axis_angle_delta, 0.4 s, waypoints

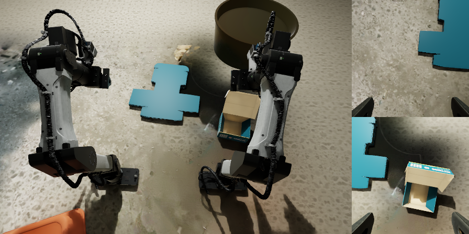R 274 -271 319, 48 2 -88, -1 -100 -2, 94. L 269 270 317, 47 -1 -88, -1 -100 0, 94. Camera -166 -41 842, 50 2 -87, 4 -100 0

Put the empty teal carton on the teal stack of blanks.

right position: 0.7 -0.2 -1.1; rotation: 0.29 -0.19 -0.94 11.5; gripper: 8.4
left position: 3.0 -1.1 -2.8; rotation: 0.15 0.11 -0.98 12.1; gripper: 7.5
